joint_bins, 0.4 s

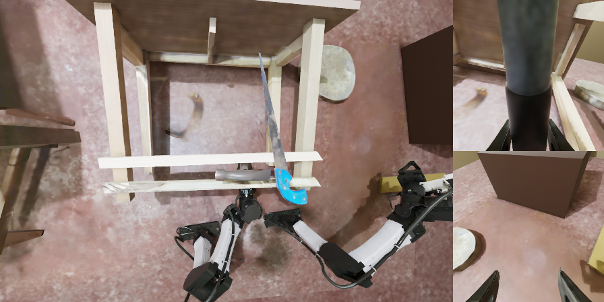R joints -60 91 90 -28 -6 5, 259 -628 330, 53 -70 -47, -83 -55 -12, 60. L joints -48 89 35 52 -44 -13, 354 -1 218, 100 -7 -2, -6 -98 20, 35. Camera 463 147 944, -8 -11 -99, -11 -99 12

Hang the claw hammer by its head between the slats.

128 128 128 128 128 128 166 145 108 111 126 181 133 0
